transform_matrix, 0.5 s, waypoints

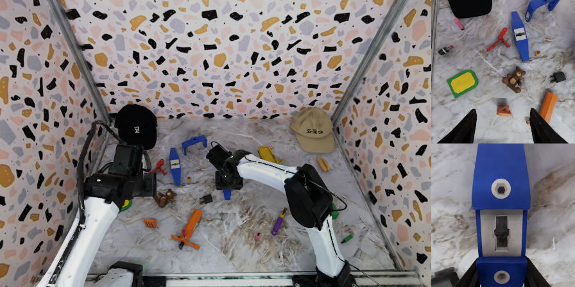R 354 -5 33, 27 1 -96, 1 -100 -1, 44. L 252 277 213, 54 0 -84, 2 -100 1, 61. Camera -139 70 867, 65 -3 -76, -2 -100 3
right matrix: 0.964 0.008 0.267 0.354 0.005 -1.000 0.013 -0.005 0.267 -0.011 -0.964 0.033; gripper: 0.044
left matrix: 0.844 0.020 0.536 0.252 0.024 -1.000 0.000 0.277 0.536 0.013 -0.844 0.213; gripper: 0.061

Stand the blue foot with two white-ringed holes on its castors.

right matrix: 0.967 0.009 0.255 0.353 0.009 -1.000 0.002 -0.008 0.255 0.000 -0.967 0.023; gripper: 0.030
left matrix: 0.844 0.019 0.535 0.252 0.022 -1.000 0.001 0.277 0.535 0.011 -0.845 0.213; gripper: 0.060
